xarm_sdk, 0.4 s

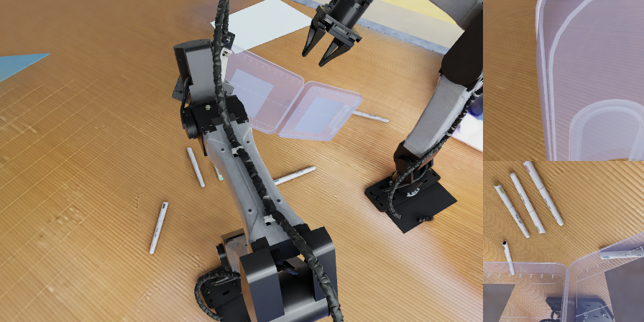R 280 -101 257, 3 55 -84, -50 -71 -49, 45. L 323 158 262, 85 -28 -45, -49 -75 -45, 10. Camera -178 332 720, 50 -27 -82, -47 -88 0
right.set_servo_cartesian([280.0, -100.8, 257.1, -149.7, 14.7, -26.7])
right.set_gripper_position(413)
left.set_servo_cartesian([322.9, 157.8, 262.3, -135.4, -50.4, -70.2])
left.set_gripper_position(93)

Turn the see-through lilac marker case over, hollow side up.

right.set_servo_cartesian([242.3, -64.9, 265.9, -146.5, 25.1, -27.7])
right.set_gripper_position(400)
left.set_servo_cartesian([324.7, 137.7, 316.9, -103.9, -58.9, -112.4])
left.set_gripper_position(0)
